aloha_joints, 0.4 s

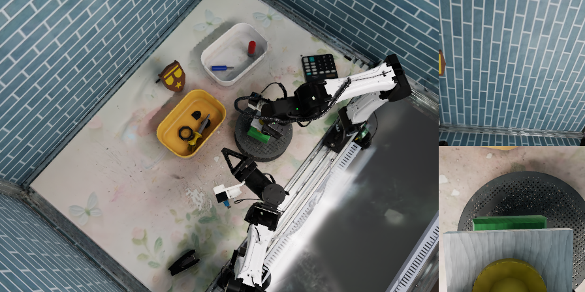R joints 53 80 75 -67 12 41, 208 -87 191, 34 12 -93, 18 -98 -6, 69. L joints -70 60 29 39 -65 -92, 235 100 297, 99 -9 6, -5 18 98, 90. Camera 72 344 1417, 17 -21 -96, -79 -62 0
[-1.217, 1.042, 0.504, 0.686, -1.133, -1.614, 0.97, 0.923, 1.401, 1.308, -1.163, 0.204, 0.717, 0.74]

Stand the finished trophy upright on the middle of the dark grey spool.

[-1.217, 1.042, 0.504, 0.687, -1.134, -1.614, 0.97, 0.926, 1.404, 1.246, -1.157, 0.244, 0.724, 0.30]
